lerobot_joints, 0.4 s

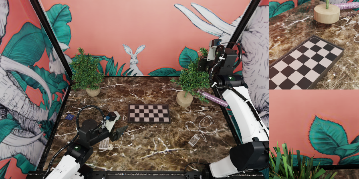R joints 4 86 96 -24 7 2, 476 -290 409, 95 -6 -29, -6 -100 1, 13. L joints -29 37 20 2 25 6, 221 119 212, 60 -76 -25, -78 -62 1, 61. Camera -116 55 880, 64 0 -77, 0 -100 0
{"right_j1.pos": 4.0, "right_j2.pos": 86.1, "right_j3.pos": 96.3, "right_j4.pos": -23.7, "right_j5.pos": 7.2, "right_j6.pos": 2.1, "right_grip.pos": 14, "left_j1.pos": -29.0, "left_j2.pos": 37.2, "left_j3.pos": 20.2, "left_j4.pos": 2.0, "left_j5.pos": 25.2, "left_j6.pos": 6.0, "left_grip.pos": 66}

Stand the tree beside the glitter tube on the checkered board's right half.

{"right_j1.pos": 15.6, "right_j2.pos": 80.9, "right_j3.pos": 95.1, "right_j4.pos": -23.1, "right_j5.pos": 17.6, "right_j6.pos": 5.6, "right_grip.pos": 0, "left_j1.pos": -29.0, "left_j2.pos": 37.2, "left_j3.pos": 20.2, "left_j4.pos": 2.0, "left_j5.pos": 25.2, "left_j6.pos": 6.0, "left_grip.pos": 65}
